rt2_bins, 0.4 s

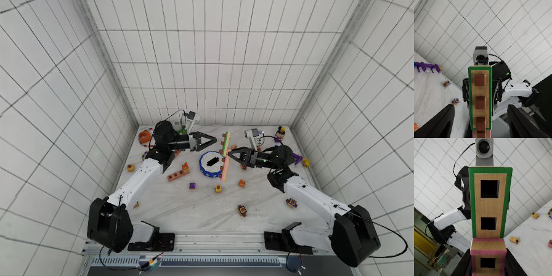R 249 -31 358, 12 98 15, 69 2 -72, 31. L 285 36 398, 7 -100 4, -71 -3 70, 54. Camera -129 61 893, 65 0 -76, 0 -100 0

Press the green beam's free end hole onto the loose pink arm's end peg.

0 128 128 128 128 128 128 255 128 128 129 128 127 128 104
